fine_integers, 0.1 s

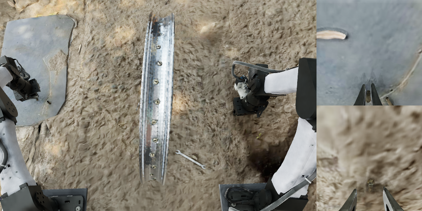R 325 -347 18, -1 0 -100, 12 -99 -1, 38. L 460 546 -92, 6 2 -100, 43 -90 0, 7. Camera 60 -1 870, 33 -2 -94, -3 -100 1
32534,-34660,1827,-31313,-1915,153,3781,46036,54590,-9196,-30532,-6880,-1017,654

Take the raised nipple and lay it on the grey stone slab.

32304,-34688,1761,-31296,-1911,324,3920,46184,54654,-9120,-30552,-6857,-1080,0
